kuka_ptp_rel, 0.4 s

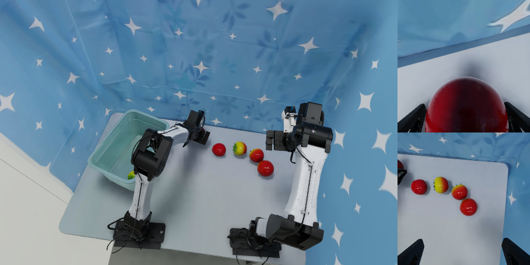R joints -13 76 97 -84 -6 -12, 273 -277 299, 46 1 -89, -1 -100 -1, 95. L joints -23 121 78 -12 -2 -2, 479 30 23, 55 -20 -81, -35 -94 0, 95. Camera -170 13 971, 57 1 -82, 6 -100 3

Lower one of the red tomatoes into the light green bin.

L: PTP_REL {A1 0.14, A2 0.02, A3 0.03, A4 -0.11, A5 0.22, A6 0.01}
